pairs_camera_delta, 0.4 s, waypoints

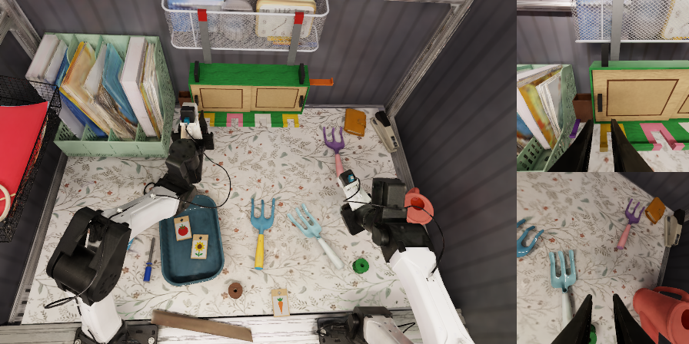R 248 91 817, -12 -14 98, 89 -45 4, 26. L -168 -153 823, -1 -89 47, 100 2 5, 26. Camera 908, 5 -46 -89

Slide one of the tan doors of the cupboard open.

R: position x=+36 y=+118 z=+9 rotation rx=-18.6 ry=+3.2 rz=-12.5 grip=+1 | L: position x=+0 y=-2 z=-2 rotation rx=+0.4 ry=+0.1 rz=-0.1 grip=+1
